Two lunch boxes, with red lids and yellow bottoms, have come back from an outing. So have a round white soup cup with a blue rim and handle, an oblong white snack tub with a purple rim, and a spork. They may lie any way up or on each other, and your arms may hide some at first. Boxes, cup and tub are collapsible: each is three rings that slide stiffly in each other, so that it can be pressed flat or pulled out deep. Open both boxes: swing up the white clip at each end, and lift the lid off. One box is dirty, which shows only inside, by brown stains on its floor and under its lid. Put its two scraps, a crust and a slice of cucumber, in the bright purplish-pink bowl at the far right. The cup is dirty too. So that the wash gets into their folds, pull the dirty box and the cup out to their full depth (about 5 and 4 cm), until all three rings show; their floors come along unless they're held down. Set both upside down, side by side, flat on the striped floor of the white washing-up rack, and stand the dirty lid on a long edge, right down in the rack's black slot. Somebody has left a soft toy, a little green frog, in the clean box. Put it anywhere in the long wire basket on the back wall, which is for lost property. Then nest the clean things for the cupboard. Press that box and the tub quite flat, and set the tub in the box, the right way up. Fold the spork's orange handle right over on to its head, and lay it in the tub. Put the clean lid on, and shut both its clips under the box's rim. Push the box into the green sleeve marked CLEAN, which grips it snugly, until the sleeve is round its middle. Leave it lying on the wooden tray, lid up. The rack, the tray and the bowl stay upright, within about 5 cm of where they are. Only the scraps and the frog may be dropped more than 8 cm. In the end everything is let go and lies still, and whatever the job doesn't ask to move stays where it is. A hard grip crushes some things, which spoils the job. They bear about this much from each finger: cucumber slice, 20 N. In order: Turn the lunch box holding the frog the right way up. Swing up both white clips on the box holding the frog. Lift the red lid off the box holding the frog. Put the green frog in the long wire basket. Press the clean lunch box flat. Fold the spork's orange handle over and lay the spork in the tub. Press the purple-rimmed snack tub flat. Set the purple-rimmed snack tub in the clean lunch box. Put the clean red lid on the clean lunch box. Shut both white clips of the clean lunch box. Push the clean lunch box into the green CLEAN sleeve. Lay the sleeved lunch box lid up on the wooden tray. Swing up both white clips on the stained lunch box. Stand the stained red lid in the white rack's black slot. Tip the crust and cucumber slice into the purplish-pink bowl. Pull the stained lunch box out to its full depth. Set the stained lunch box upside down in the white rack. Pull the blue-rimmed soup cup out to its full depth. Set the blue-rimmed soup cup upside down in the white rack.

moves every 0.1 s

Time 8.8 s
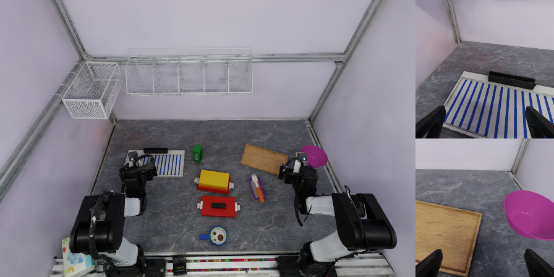C550 R599705380520540589598489483095 L428698383476527593597503525095

R487501493492494498500
R475501487484487495500
R462491486482481493500
R455483489482477492500
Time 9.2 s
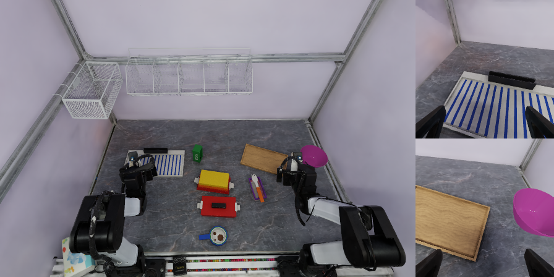C550 R592702376513548587598483494095 L428698383476527593597503525095

R449484488481473491500
R446490484478471490500
R440493480476468489500
R436493478475465489500
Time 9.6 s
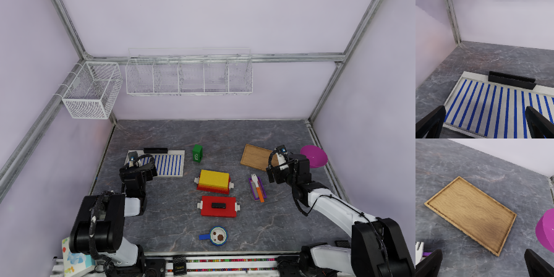C550 R575696374495562578593475526095 L428698383476527593597503525095

R432494477474463488500
R430498476473461487500
R429507473471460486500
R431511470471460486500
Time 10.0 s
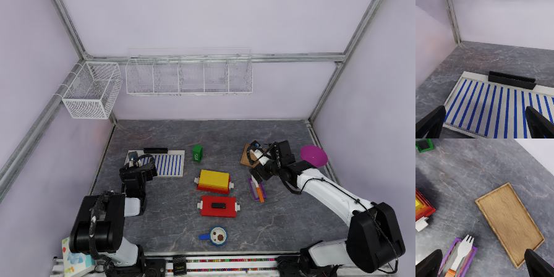C550 R553692371477579557573474564095 L428698383476527593597503525095

R433515469471460486500
R434517469472460486500
R435522471473461487500
R436525472474463488500
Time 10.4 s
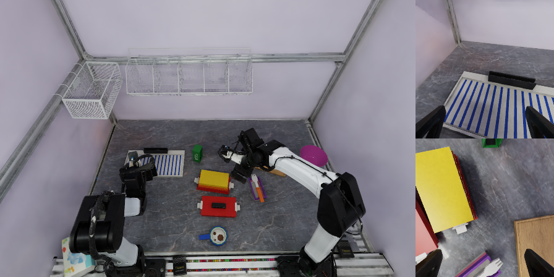C550 R530696367473592528539484591095 L428698383476527593597503525095

R448528477480470491500
R459529481484477494500
R478528483488486496500
R488524487492493498500
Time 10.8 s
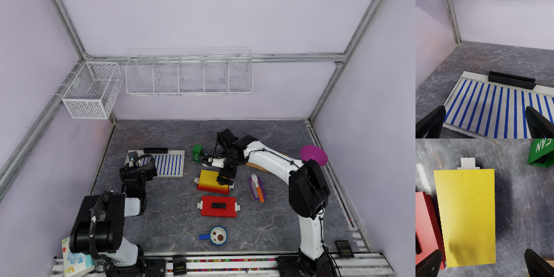C550 R518705365476596511518493598095 L428698383476527593597503525095

R494515488494496499500
R496508490495497500500
R497507490495497500500
R497507490495498500500
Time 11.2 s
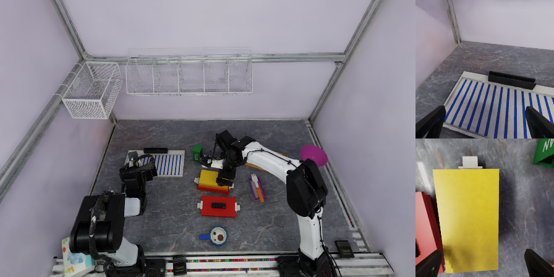C550 R517706365476596510517494598095 L428698383476527593597503525095

R497507490495498500500
R497507490495498500500
R498506490495498500500
R499504492496499500500
R501501494
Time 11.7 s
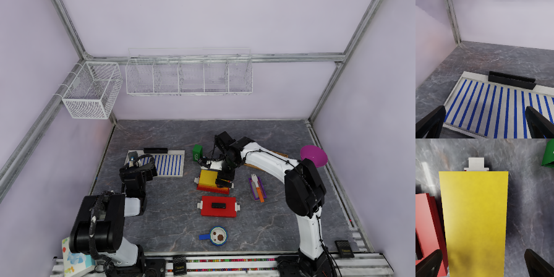C550 R516708363475597507516497599095 L428698383476527593597503525095

R502501496
R502501497
R501500498
hold
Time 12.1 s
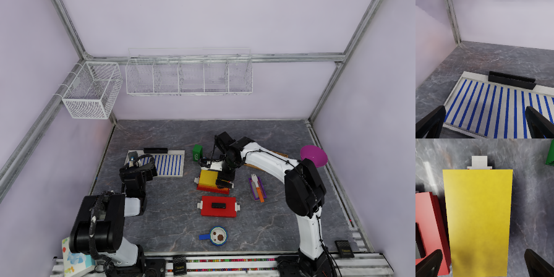C550 R517708362475597506515498599095 L428698383476527593597503525095

hold
hold
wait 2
R497508501501500502500
R495514501501500504500
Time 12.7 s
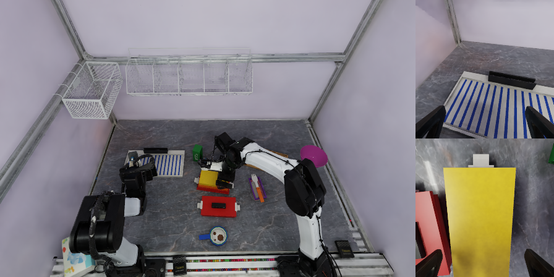C550 R517709362476597505515499599095 L428698383476527593597503525095

R494513502502500505500
R492510504502500505500
R491508507503500504500
R492508506502500503500
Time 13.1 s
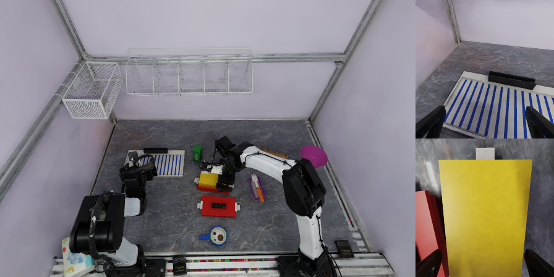C550 R516713361474596505515499599095 L428698383476527593597503525095

R493508505
R494509504
R494508504
R495509503
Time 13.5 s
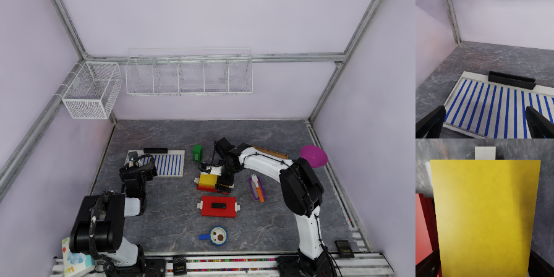C550 R516716361474596504514499599095 L428698383476527593597503525095

R495510503
R495509504
R494506504
R495503504
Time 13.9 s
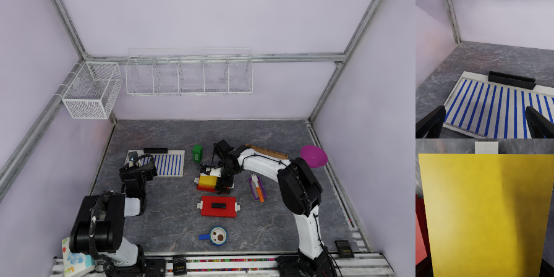C550 R515718361474596504514499599095 L428698383476527593597503525095

R496501504
R496501504
R497500504
R497500504
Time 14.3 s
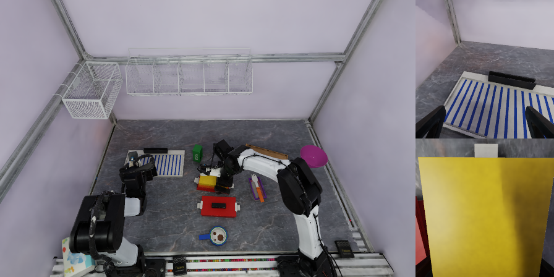C550 R515718361473596505514499599095 L428698383476527593597503525095

R497501503
R498501502
hold
hold
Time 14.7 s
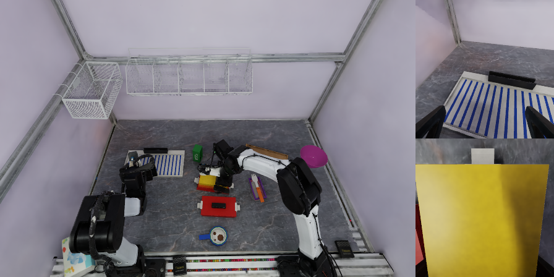C550 R514719362472596506515499599095 L428698383476527593597503525095

hold
hold
R501500500500500499491
R501500500500500499491
R501500500500500499482
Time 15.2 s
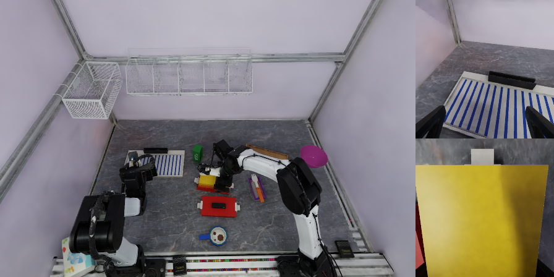C550 R514719362472596506515499599083 L428698383476527593597503525095

R501500500500500499482
R500499500500500499482
R500499500500500499482
R501499500500500499491
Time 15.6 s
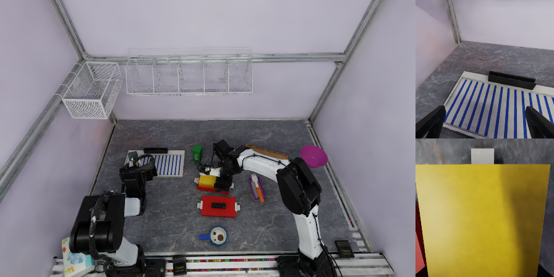C550 R514719362472596506515499599078 L428698383476527593597503525095

R500499500500500499491
R500499500500500499491
hold
hold
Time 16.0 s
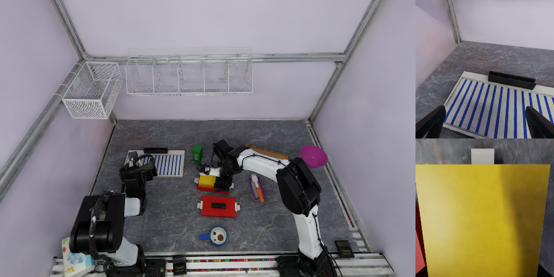C550 R514719362473596505515499599078 L428698383476527593597503525095

hold
hold
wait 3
R501483496498501500490 L502505499498501499500
R501465492496501501490 L504509498496502498500
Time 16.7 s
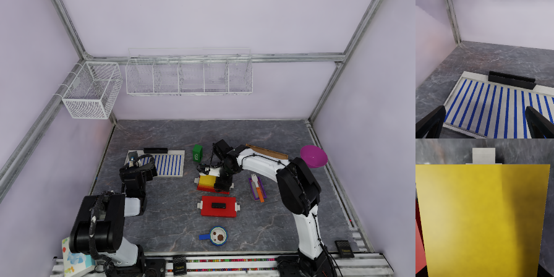C550 R515718361475597504515500599078 L428698383476527593597503524095

R498445486491505513490 L523502486494510489500
R492428482488509527490 L541493474492519480500
R492416475484513538490 L556475465494525473500
R493409473482515545490 L564469462495529469500
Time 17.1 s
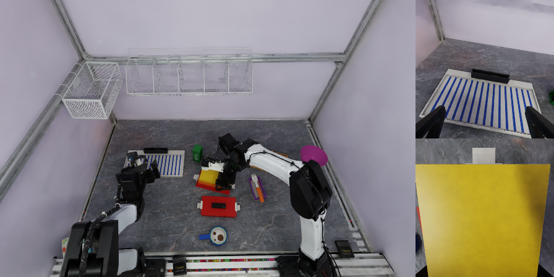C550 R514702355459591495523516596078 L438689377495529596599487509095

R494410471480516547490 L567475461493531468500
R491413471480515548490 L568480460491532468500
R489413471481513549490 L568476461492532468500
R489410473483512550490 L567467462494532469500
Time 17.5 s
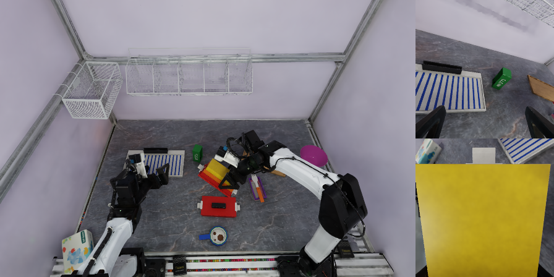C550 R515683345428569490532545584078 L457678365531526591589459481095

R491412476486510547490 L566458463497532469500
R492415478489509544490 L564451464498532469500
R494421481491507540490 L562447463500532469500
R496427482493505537490 L560444462501531469500
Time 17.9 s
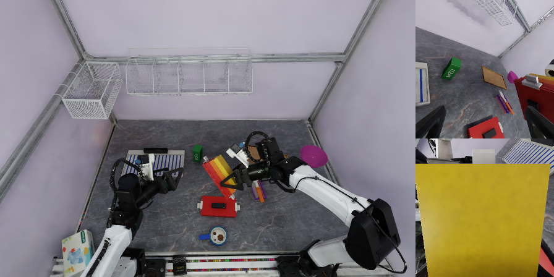C550 R514667338409541495527568568078 L476666354563514576564434459095

R498431484496504534490 L558440461503531468500
R500434484498503531490 L556437461504530468500
R501440484500502527490 L551442462504529469500
R502445485502502524490 L547448464503527471500
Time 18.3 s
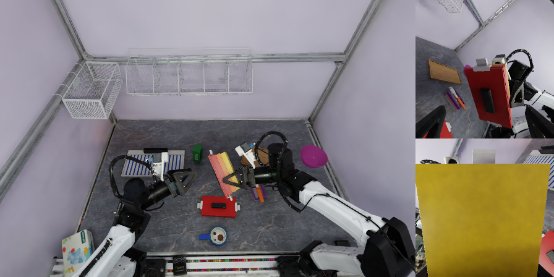C550 R515657335402521500518581555078 L495650342584490553526422444095

R502450484503501522490 L541463473500522476500
R502453482503501521490 L537471479498518481500
R503458488507501517490 L530476490499511487500
R503462493510501514490 L525476499501504491500
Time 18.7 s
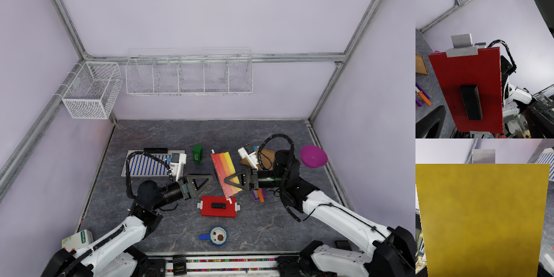C550 R515652331401510501510588547077 L508647335591481536503415447095

R503466497513501511490 L514476504503500494500
R503471497513501510490 L506479505504498495500
R503473497514501509490 L499484504504497496500
R503474496514500509490 L499487503503498497500
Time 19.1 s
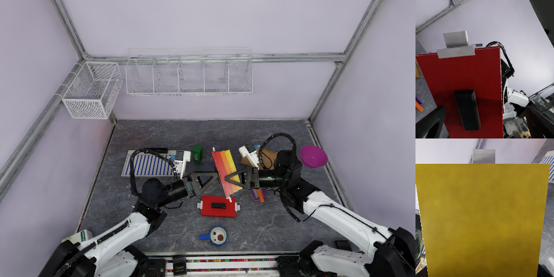C550 R515649331400508502507588547077 L511644336591478535501416446095

R503476496513500508490 L500488502503498497500
R502480498511500506490 L500489502503499497500
R501486499509500505490 L500490502503499498500
R500491500506500503490 L500493501
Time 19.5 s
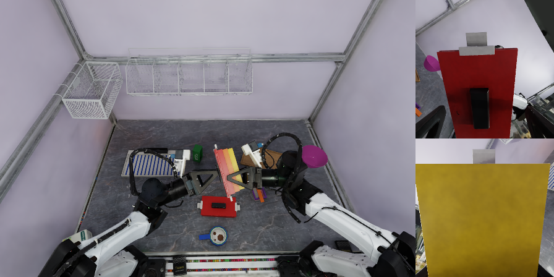C550 R515645330400503502503584554077 L511642336590476536500417444095

R500494500505500502490 L500496500
R500497500
hold
hold
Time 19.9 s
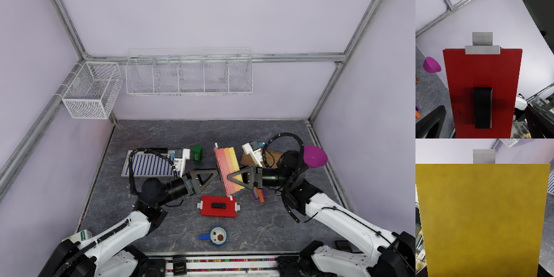C550 R516644330400501502502582557077 L511641337590475536500417444095

hold
hold
hold
L503499504502498501500
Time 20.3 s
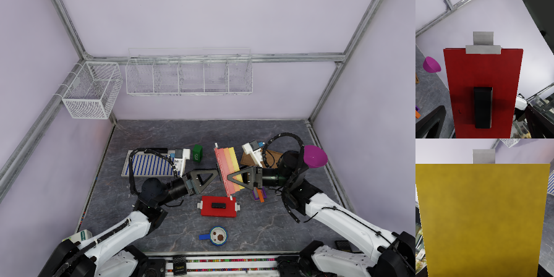C550 R516644330400501502502582557077 L511641337590475536499417444095

L505498508503496501500
L505498508503496501500
L506501509502497501500
L507502507
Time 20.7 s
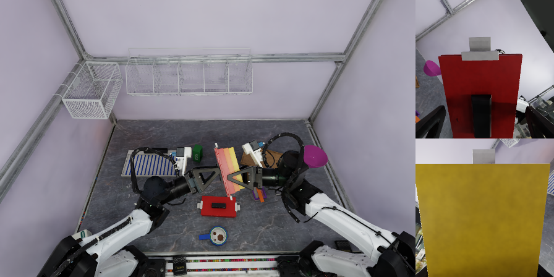C550 R516644330400501502502582557077 L512640338589474537501419442095

L508501506
L508499505
L507498505
L508498505
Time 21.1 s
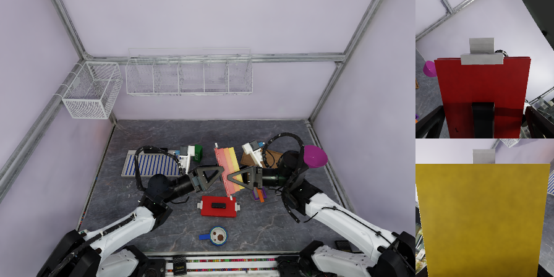C550 R516644330400501502502582557077 L515639339589474537501419442095

L505500504
L503501503
L501501503
L501501502
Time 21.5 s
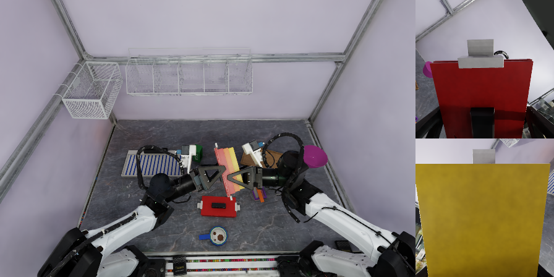C550 R516644330400501502502582557077 L516639340589474538501419442095

L501501502
L501501502
hold
hold
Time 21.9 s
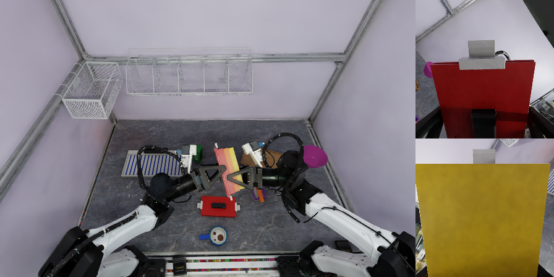C550 R515644330400501502502582557077 L516639340589475538502419441095

hold
hold
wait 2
L500501500499500500491
L500500500499500500491
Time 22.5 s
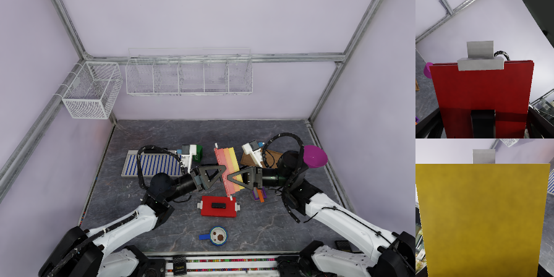C550 R516644330400501502502582557077 L516639340589474538502419441090

L500501500499500500482
L500501500499500500482
L500501499499501500482
L500501500499501500491
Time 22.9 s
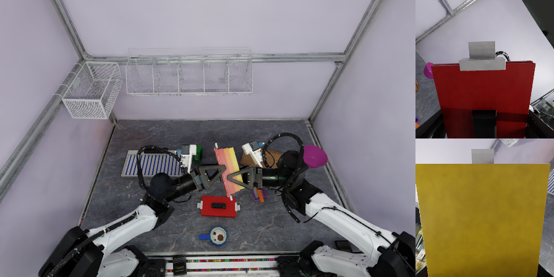C550 R516644330400501502502582557077 L516639340589474538502419441084

L500501500499501500491
L500501500499501500491
hold
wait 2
R500500500500500500518
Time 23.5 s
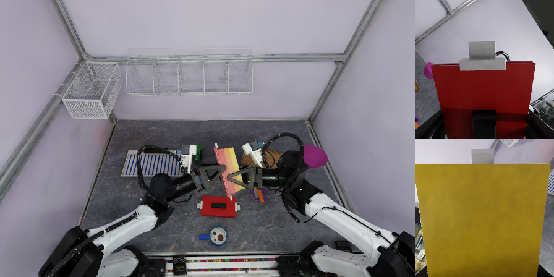C550 R516644330400501502502582557079 L516639340589474538502419441084

R500500500500500500518
R500500501500500500513
R499502502 L498495498
R499503500498499499500 L498495498
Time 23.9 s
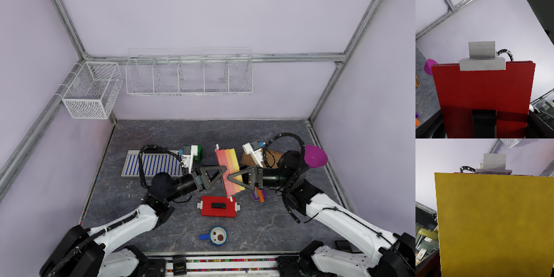C550 R516643330400501502502582557094 L517641340590476537502418443084

R499504498498498499500 L498495498
R519505497498497499500 L500499497502500501490
R539507495497496498500 L501503496502502503490
R554512498498501497500 L500521501505508515490
R558520499498505495500 L498538507510514526490
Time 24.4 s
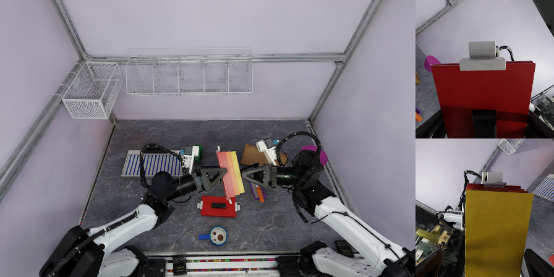C550 R528641332400500506504579561094 L517643340593481533504419441084

R550536504500514489500 L496544513512515531490
R544547511502522485500 L497546513511516531490
R539554514502524480500 L498543506510516528490
R538557518501525477500 L497540503510516525490
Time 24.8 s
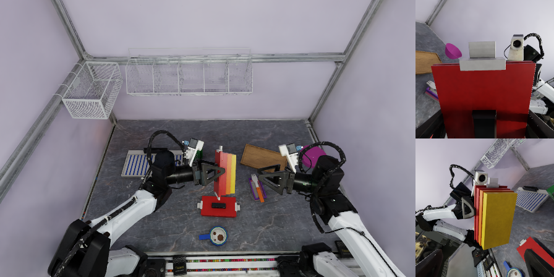C550 R542647334404508528526570566094 L516653346598504522518429432084

R540558521501524471500 L496538502509515523490
R543556520502523466500 L495537502508514522490
R547552520502519459500 L494536501507514522490
R550550519502516455500 L493536501507514522490
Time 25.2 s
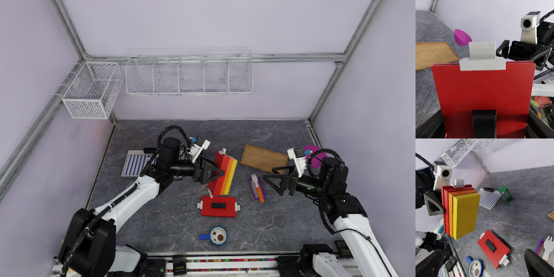C550 R554659342421532552561551561094 L516662350596523513525441423084

R551551518498510452500 L492536500507515523490
R551553515494507451500 L491538499506515523490
R547547513491502454500 L488543500507516527490
R543541511490498459500 L485547502508517530490
